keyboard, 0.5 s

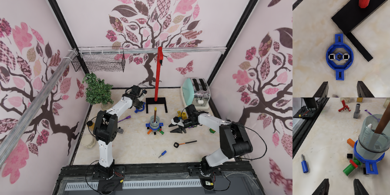R 168 776 367, -86 49 -11, -11 1 99, 35. L -67 772 582, 17 87 47, 77 18 -61, 41. Camera 894, -1 76 65, 100 1 0

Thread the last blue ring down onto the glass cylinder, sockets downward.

L> a19 f36 w21 k11 q3 j2
